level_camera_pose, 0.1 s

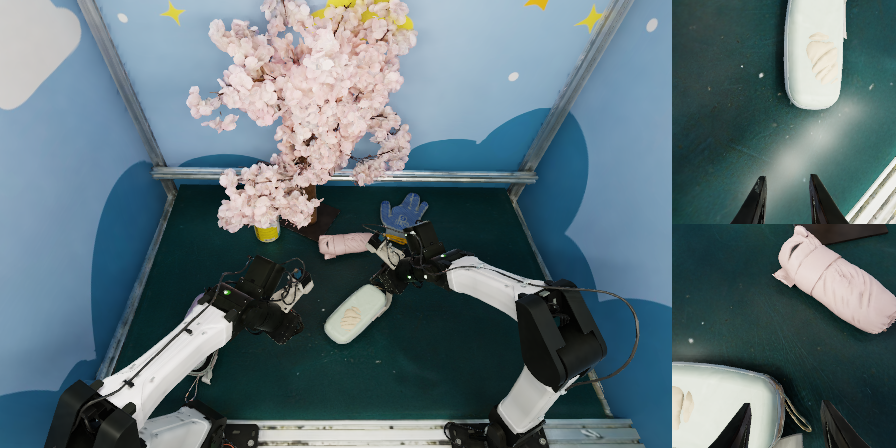R 137 807 491, -53 77 35, 60 4 80, 52. L -71 774 338, 43 87 22, 74 -20 -65, 30. Camera 891, 2 78 63, 100 -3 0
R534702373447577535560504580052 L482694334543587522574480435030

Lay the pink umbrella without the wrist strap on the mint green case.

R533695383439574529539497592064 L482694334544587523574480435030
